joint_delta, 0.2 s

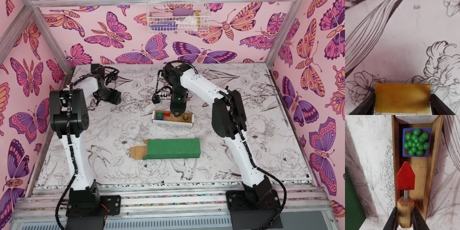R joints 34 138 128 -81 -7 -48, 374 -28 72, -10 9 -99, 98 -13 -11, 18. L joints 1 130 97 -36 7 20, 512 293 14, 35 -12 -93, -34 -94 0, 71. Camera -156 9 877, 54 -2 -84, -4 -100 0

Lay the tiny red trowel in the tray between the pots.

R497500490508500498494 L501503506490497501493
